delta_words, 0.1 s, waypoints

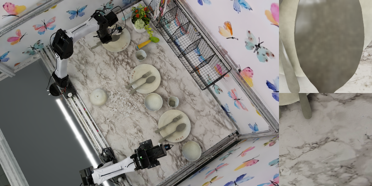R 64 1255 -27, 23 97 9, 34 0 -94, 89. L -214 1342 666, 0 100 -1, 41 0 -91, 8. Camera 1445, 0 97 23, 100 0 0

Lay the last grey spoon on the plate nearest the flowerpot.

R right 0 tipaway 0 open 1 L right 36 down 25 away 19 tipnear 1 ccw 3 tipleft 2 close 8
